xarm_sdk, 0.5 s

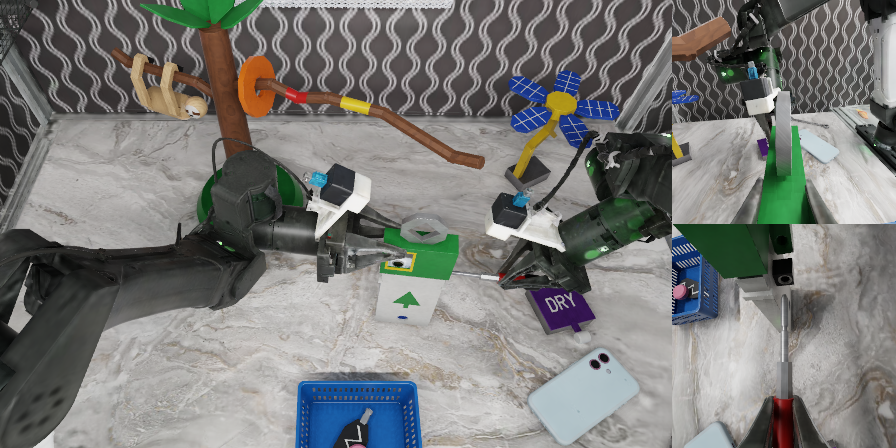R 328 -227 121, -6 64 -77, 98 -11 -18, 15. L 328 -71 204, -11 -99 -3, -99 11 -1, 27. Camera 0 4 714, 57 0 -82, 0 -100 1
right.set_servo_cartesian([328.3, -226.7, 120.8, -167.1, -38.0, 75.3])
right.set_gripper_position(133)
left.set_servo_cartesian([328.5, -71.0, 204.1, -157.4, -88.2, -119.0])
left.set_gripper_position(247)

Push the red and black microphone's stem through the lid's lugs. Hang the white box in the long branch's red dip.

right.set_servo_cartesian([328.3, -226.9, 120.8, -167.2, -38.1, 75.4])
right.set_gripper_position(0)
left.set_servo_cartesian([328.6, -71.0, 194.3, -156.4, -88.2, -120.0])
left.set_gripper_position(0)
